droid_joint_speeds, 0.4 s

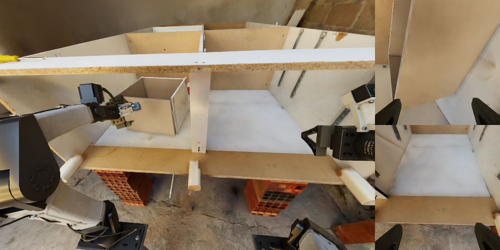R joints -41 39 65 -68 -34 -27, 189 -319 317, 84 2 -54, 2 -100 1, 92. L joints 17 83 61 -12 22 84, 425 348 224, 84 -13 -52, -54 -28 -80, 92. Camera -84 2 565, 77 9 -63, 9 -100 -4

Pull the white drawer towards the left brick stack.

[0.00, 0.00, 0.00, 0.00, 0.00, 0.00, 0.00, -0.11, 0.53, 0.48, 0.01, -0.06, 0.38, 0.00]
